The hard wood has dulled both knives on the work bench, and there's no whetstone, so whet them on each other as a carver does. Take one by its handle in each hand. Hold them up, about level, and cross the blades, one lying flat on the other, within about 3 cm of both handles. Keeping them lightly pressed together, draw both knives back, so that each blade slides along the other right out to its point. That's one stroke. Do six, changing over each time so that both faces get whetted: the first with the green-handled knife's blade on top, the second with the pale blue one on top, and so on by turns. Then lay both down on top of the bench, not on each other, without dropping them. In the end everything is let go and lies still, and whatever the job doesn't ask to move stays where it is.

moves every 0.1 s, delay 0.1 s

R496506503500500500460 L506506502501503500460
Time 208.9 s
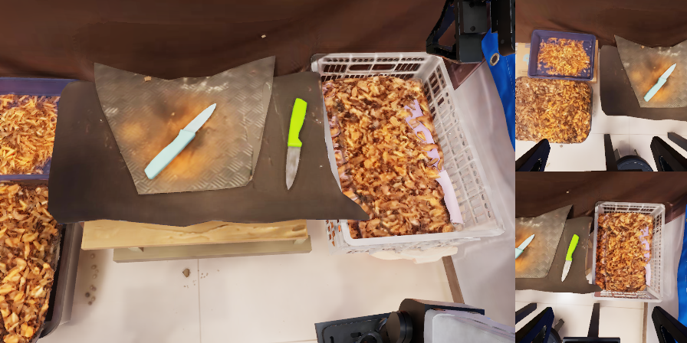C566 R560563310493589546599501512095 L425564296496588546599499511094

R492512507500500500460 L512512505501505500460
R484526514494503500464 L525525509503510499464
R476534520489505500484 L536531514506515499484
R470545526483509500492 L545538518509519499491
R469554529479512500500 L549539524511521499500
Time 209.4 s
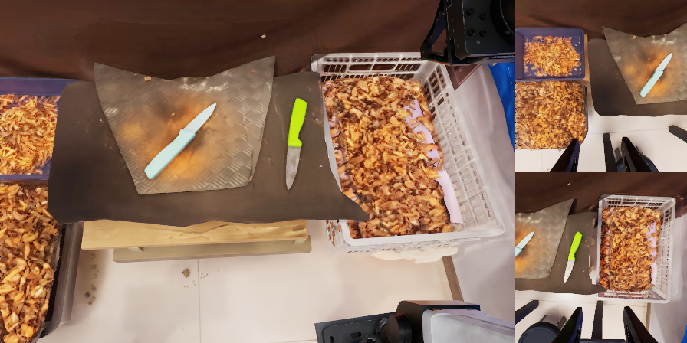C566 R555571314493592538599503512040 L433576297502590544600498500040

R470558528478514499500 L550541529513522498500
R470556527479515499500 L550542531514522498500
R470552527480515499500 L549543532515523497500
R470550526480514500500 L549541532516524497500
R471553523479514500500 L548543533516524496500
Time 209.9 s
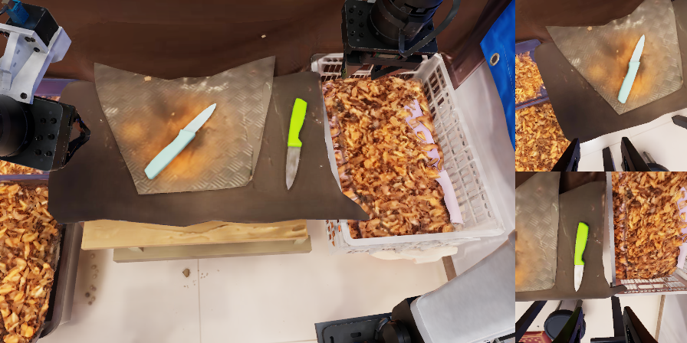C566 R542597327497600508600503498040 L453599302517587546596497471040

R471556518478513500500 L548547533515525496500
R474553510477512500500 L542545530514522496500
R477549504478510500500 L537540527514520496500
R484538498481509500500 L528529524513514497500
R490530493484507500500 L521522520512509497500
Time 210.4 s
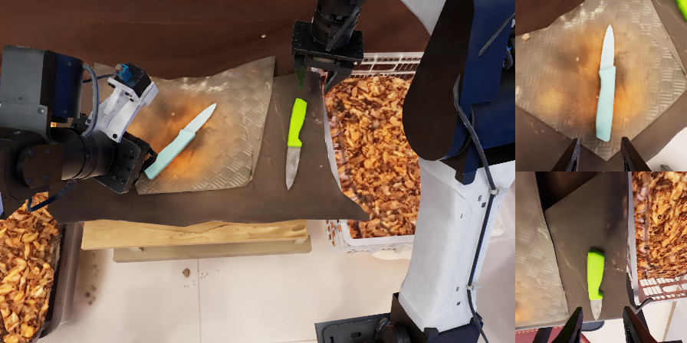C566 R533620338497599485599501484040 L468623308532583545585496447040

R494518490488505500500 L514512516510506497500
R496511489492503500500 L510506512508504497500
R497505489494501500500 L507500509506503498500
R498502490494501500500 L506498505504502498500
R498502490494500500500 L506499502502502498500
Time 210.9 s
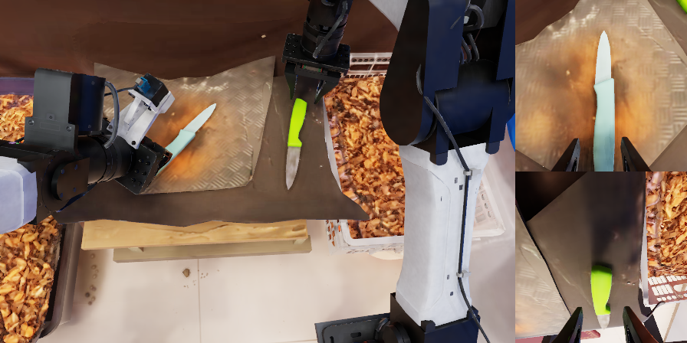C566 R531627338495597478598500479040 L471629312535579550582500443040

R498502490494500500500 L505500499
R498502490494500500500 L505501498
R499502490494500500500 L505502498
R499502491495500499500 L504501498
R499501493496500499500 L503501499
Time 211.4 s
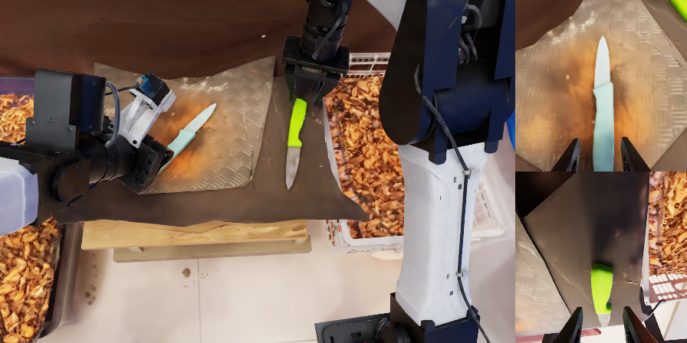C566 R531628337495597476598500479040 L472628313537578551582500442040

R499499496
R499499498
hold
hold
hold
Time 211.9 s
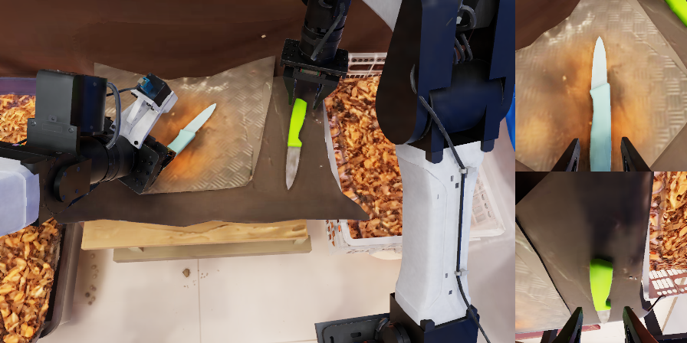C566 R531628335495596473598499479040 L473629312538578551581499441040

hold
R499507499 L499504499500501501500
R499512498 L499508498
R498517497 L499510497
R498517498 L499508498500502500500
R498514500 L500504500
R498512502 L500504502
R499512502 L500506501
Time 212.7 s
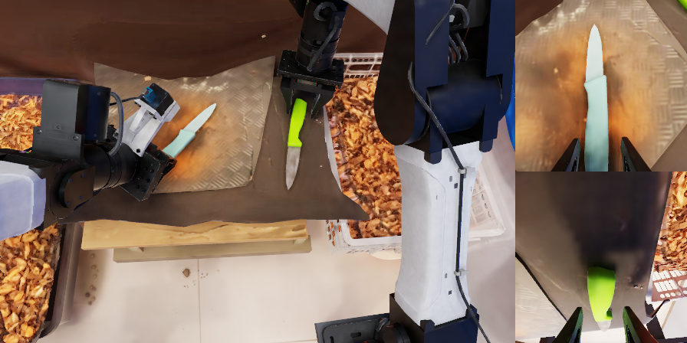C566 R530633334496596471598498479040 L473632311538578549580498440039

R499511502 L499508501
R499512501 L498507502
R499510501 L498503503
R500508501 L499500503
R500506501 L499499503
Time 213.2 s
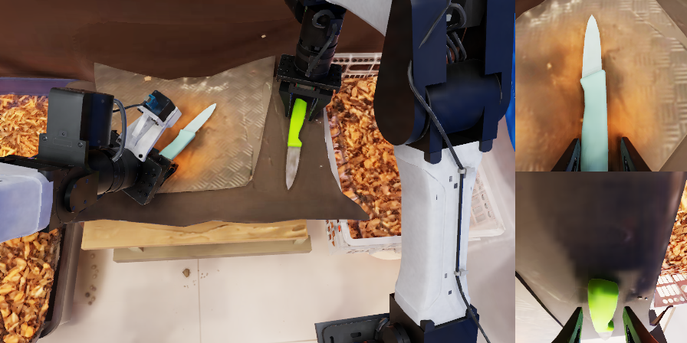C566 R530635334496596473598498478040 L473635311539578549580498439039

R500505500 L499499502
R500505499 L498499502
R500505500 L498499501
R500504499
R500503500
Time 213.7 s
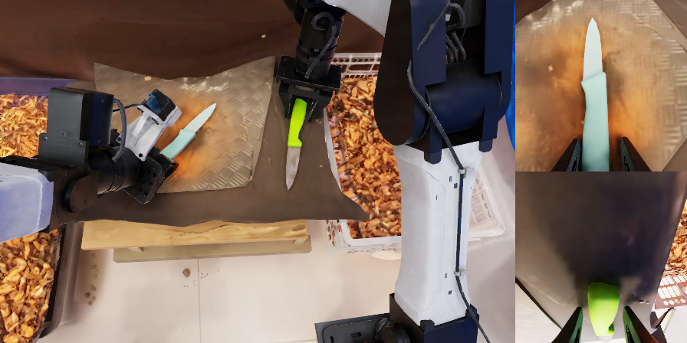C566 R530636334496596473598498478040 L473635311539578549579499439039

hold
hold
hold
hold
hold
R500499500500500500460 L500500500500500500460
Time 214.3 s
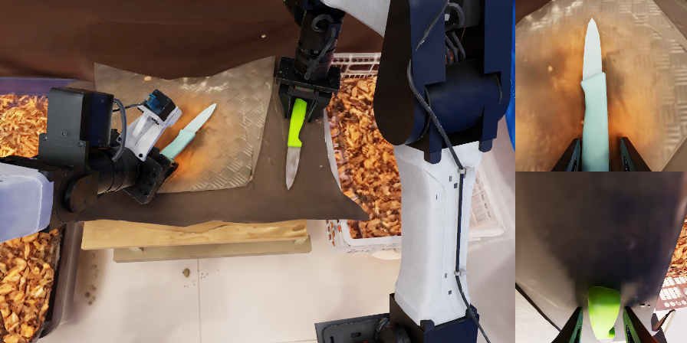C566 R530637334496596473598499478040 L473635311539578549579499439039

R500500500500500500460 L500500500500500500460
R500500500500500500477 L499500500500500500477
R500499500500500500477 L499500500500500500477
R500499500500500500477 L499500500500500500477
R500495500 L499498500
R500490500 L499496500
R500483500500507500490 L500490500500498500490
R500477500500514500490 L501485499
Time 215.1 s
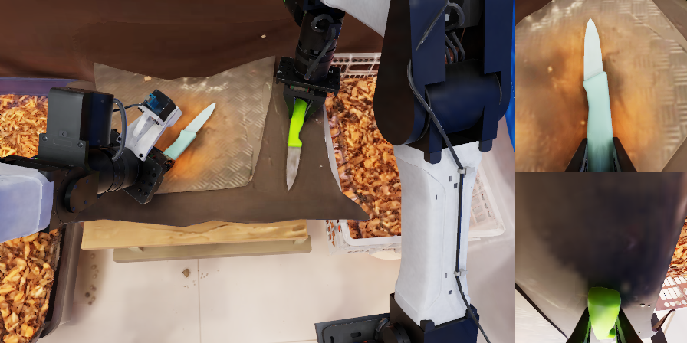C566 R530637334495596473598498478024 L473635311539578549579499439023

R499471501501526500490 L502478499500492500490
R499465502502536501490 L504472500501487501490
R499459502503543501490 L507470500501482501490
R501456502503547501490 L508470500501480501490
R501457503503549500490 L507473499501478501490
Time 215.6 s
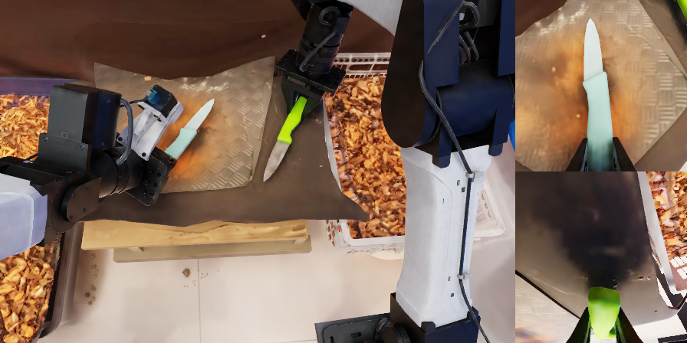C566 R529631333488596473585496448024 L475629308534579552584499446023

R499461504503550500490 L507475498501476501490
R498463503502550500490 L508477497501475501490
R498463503503550501490 L508478497501475501490
R499463502503551501490 L508479497502474501490
R499463502504551501490 L508480497502474501490
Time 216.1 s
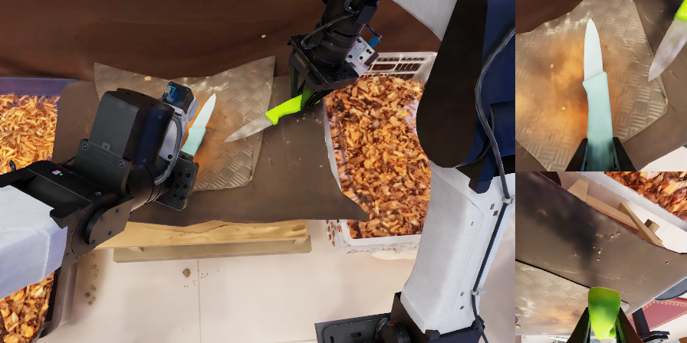C566 R528621331478596483543494410024 L482623304522580556593500463023

R498467500504547501490 L509481496503473501490
R498472499504543501490 L509482497503473501490
R482480507505526501490 L507487501503475502490
R466486516506510502490 L503492504502476503490
R456490519507499502490 L498493515503479503490
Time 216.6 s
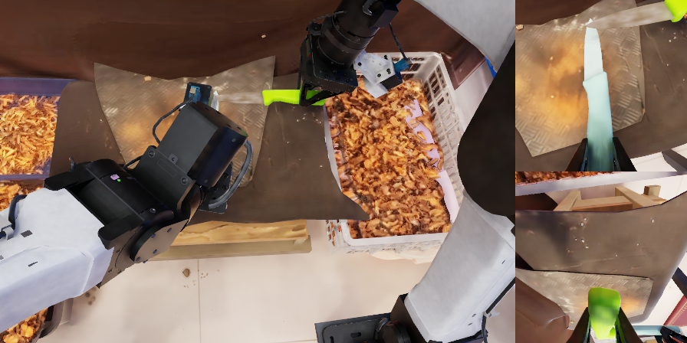C566 R526614329474596495497494400024 L490619301509580559599500485023

R457494519507495502490 L496491525503483502490
R467498514505495501490 L495490529504486502490
R473497512504496501490 L495489528504489501490
R480495510505497501490 L493490523504491502490
R485494509505498501490 L493491518504492502490
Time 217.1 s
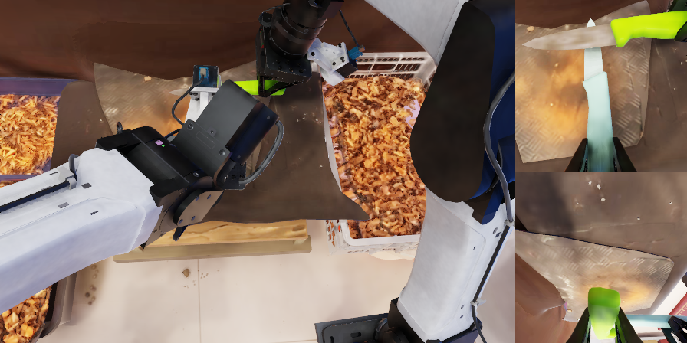C566 R510614333473596496505498400024 L492619308501581559600500499023

R492493507504499501490 L494492513504494502490
R496493508504500501490 L494493509503495502490
R498493509504501501490 L494492508503495502490
R498493508504501501490 L494492508503495502490
R498493508504501501490 L494492507503496502490
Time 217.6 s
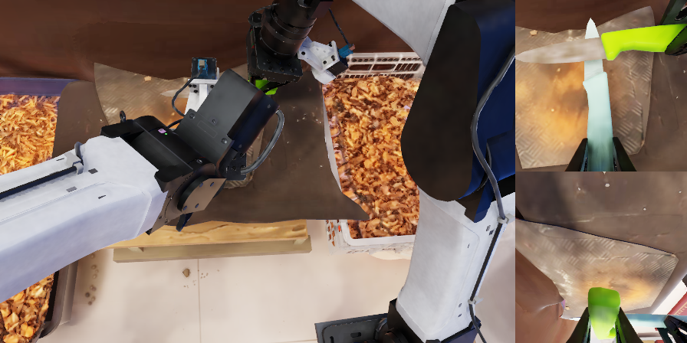C566 R508615333473596496507498400024 L492618310499580560600500501023

R498493508503501500490 L494493507503496502490
R498493507503500500490 L494494506503496502490
R499495505 L496496504502497502490
L498498502
R501501499
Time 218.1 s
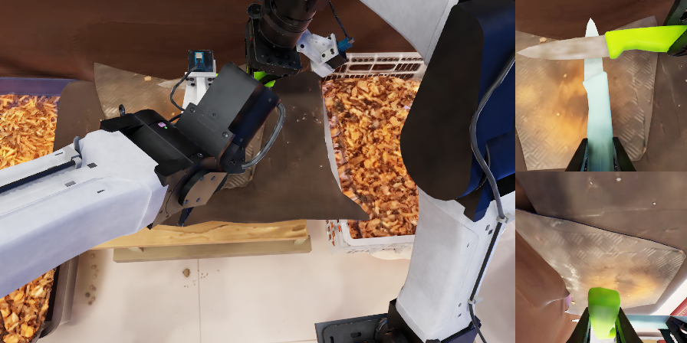C566 R507613336472596500506501400024 L491616312496579562600502504023

R501501499
R501501499
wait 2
R502505499499500499490 L502497500501501499490
R503509499498501499490 L502494501502501498490
R503511499497501499490 L502491502502500498490
R503512499497501499490 L502489503503500497490
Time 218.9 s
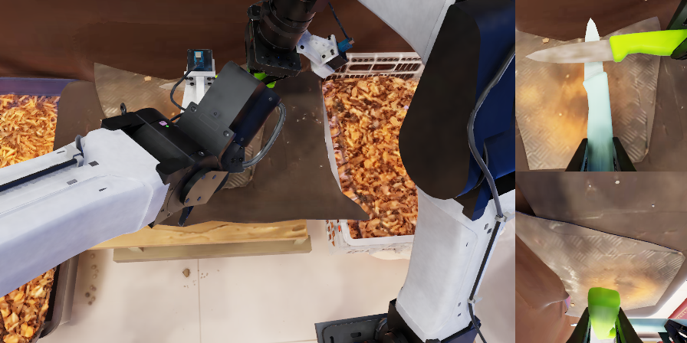C566 R507613335473596499506501400024 L490616312495579562600502505023

R505511499497501499490 L502488501503501497490
R507508499498502499490 L502489499503501497490
R512505499498503500490 L502489495503502497490
R516505498498504499490 L502489491503502497490
R522504497497505499490 L501490486503503497490
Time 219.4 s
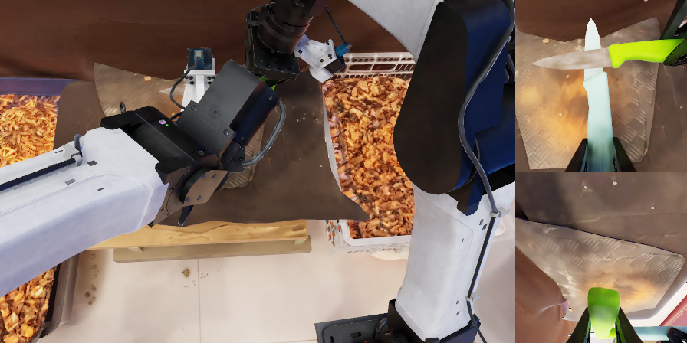C566 R507616335473596496506498400023 L490616312495579561600502505023

R529502498498507498490 L500489482504504498490
R535499498499508497490 L500489480504504498490
R537496497500508497490 L500489479505505498490
R536493496501508497490 L499491479505504498490
R535493495501508497490 L498493478505504498490
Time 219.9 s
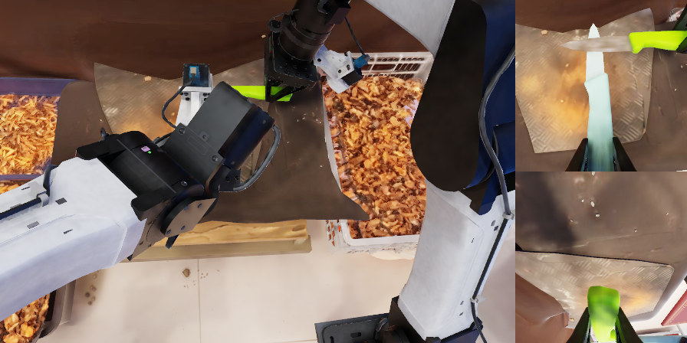C566 R516618333473596493499492400023 L490615305499579562600501500023

R533492493501508498490 L498495478504505498490
R531492492501507498490 L497496478504505497490
R530492492501507499490 L496496478504505497490
R528492492501507499490 L497497478504505497490
R522494493500506499490 L498496480504505497490
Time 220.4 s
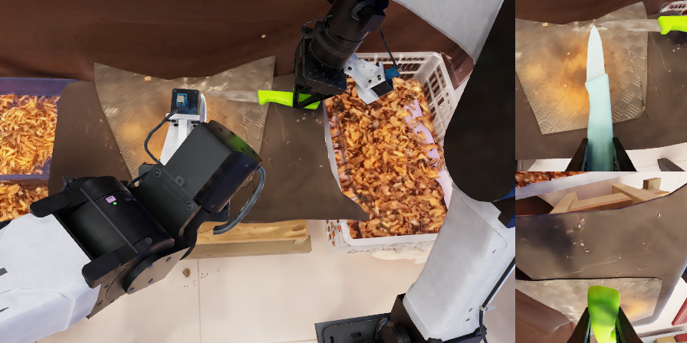C566 R527618330475596492489489401023 L488614296504577564600499495023

R515495494501504500490 L497498481504505497490
R500495500502500501490 L500498496502501498490
R489495504503497501490 L504498509501499499490
R475494510504494501490 L507498525500496500490
R465495514505491502490 L510495534500494500490
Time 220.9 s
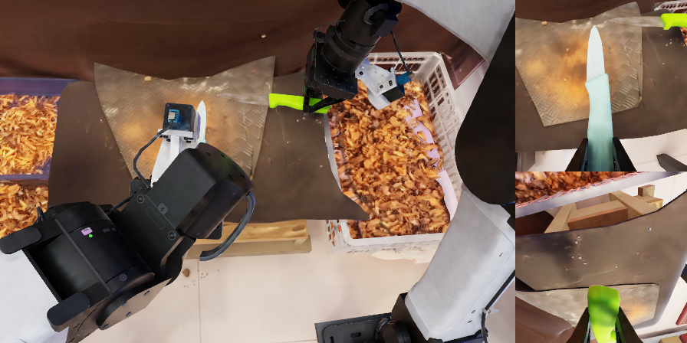C566 R529618330475597493487489401023 L488613293506576565600499492023

R468499510503492501490 L508493532501495499490
R473501505502493501490 L506494527502496499490
R475500499500493502490 L508493524502498497490
R472498495500492503490 L510492524503498497490
R472498491498491504490 L512491524504499496490
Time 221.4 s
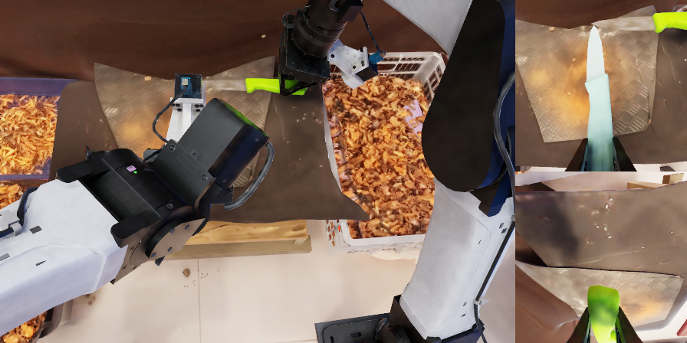C566 R520618337478598500493498400023 L487615303496578562600503502023

R474498486496490504490 L514491520504501495490
R474497482495490505490 L515491519504502494490
R474497480494489505490 L517490519504503493490
R474497477494489506490 L518490519505503493490
R473496476493488506490 L519490519505503493490
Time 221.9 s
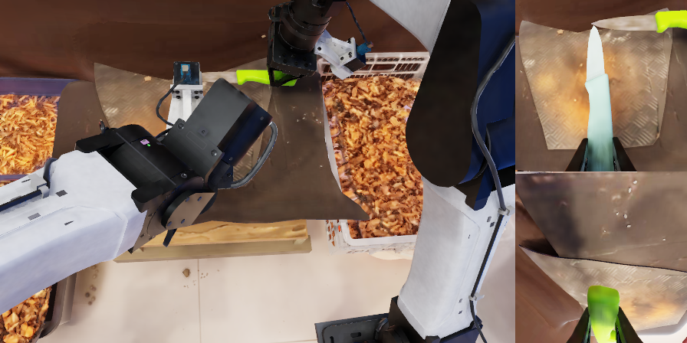C566 R517618342480598505494504400023 L486615306491579561600506507023

R472496473493488506490 L520490519505504493490
R472496472492487507490 L520490519505504492490
R474497470491488507490 L521490517505505492490
R475497469490488507490 L522489515506505491490
R476497468490488507490 L522489514506506491490
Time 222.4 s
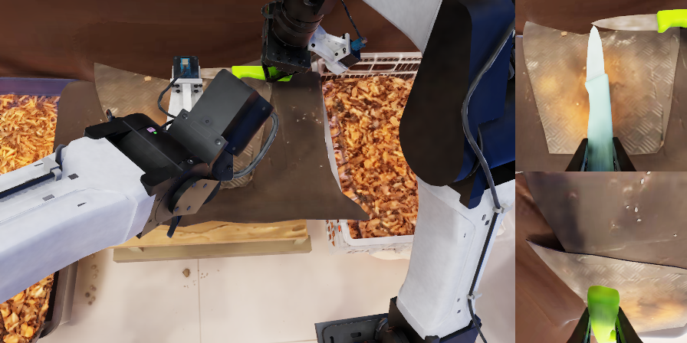C566 R515618343481598507494506400023 L485616308488579560599508509023

R477497468490488507490 L522489514506506491490
R477497468490488507490 L523489514506506491490
R477497468490488507490 L522489514506506492490
R478497469490488507490 L522488514506506492490
R479497469489488507490 L521488514506506492490
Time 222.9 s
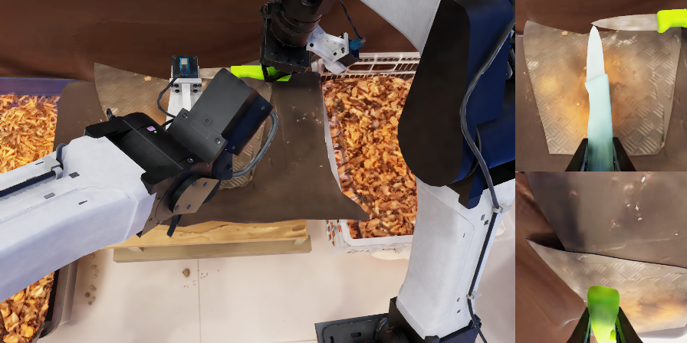C566 R515618343482598508495507400023 L485616308488579560599508510023

R479497469489488508490 L521488514506506492490
R479498468489488508490 L521488513506506492490
R479498467489488507490 L521489513506506492490
R480498468489489507490 L521489513506505492490
R480499468489489507490 L521489513506505492490
R481498468489489507490 L521488513506505492490
R481498468489489508490 L521488513506505492490
R481498468489489508490 L521488513506505492490
R481498468489489508490 L521488513506505492490
R500500500500500500490 L500500500500500500490
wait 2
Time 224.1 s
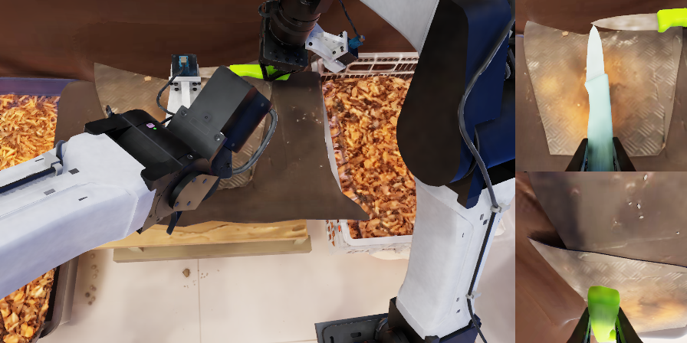C566 R514618344482598508495507400023 L485616309488580559599508510023

R498500499 L501499501
R499500499 L502498501
R499500499 L502498501
R505500499 L503498495
R512500499 L504499489
R520502496498500502490 L505495480502501499490
R527504493497501502490 L506491473502502498490
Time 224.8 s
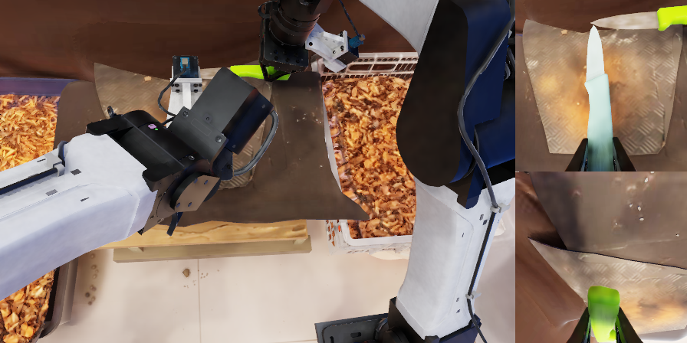C566 R515618343482598508496507400023 L486616308488580559599508509023

R529503483493503503490 L504485472506505494490
R529497478491506504490 L498484475508506492490
R529492482493509504490 L490492475506506494490
R532491484494511503490 L490498478505506496490
R512491497499506501490 L493504495501501500490
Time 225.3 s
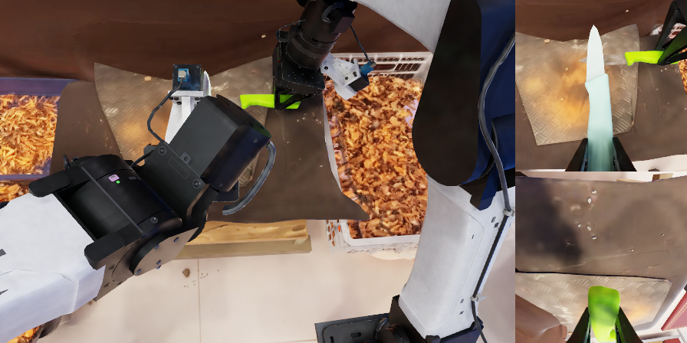C566 R519622331475596489499488401023 L491608301506573568600494497023

R494491509504502500490 L494509509498497503490
R491491517507501499490 L492512512496495505490
R487493520508500499490 L491511514496493505490
R491499519507501498490 L488509513497492504490
R494502519506502497490 L488509513497492504490
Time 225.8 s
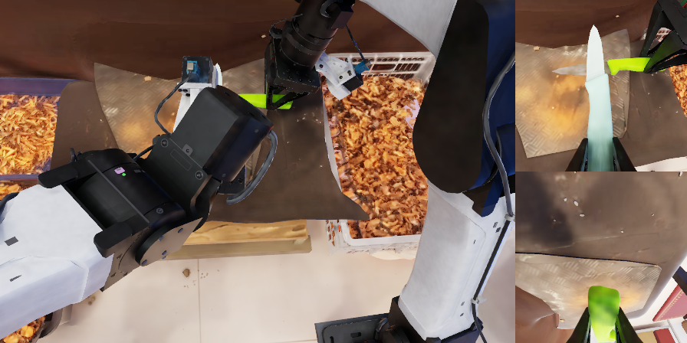C566 R514618330471595487504488401023 L494608305509573568600493495023

R499502518506503497490 L486509507497492504490
R501500518506504497490 L485509504496493505490
R503500519506505497490 L485509503496493505490
R502500519507505497490 L484510503496493505490
R502501519506504497490 L483512501496493505490
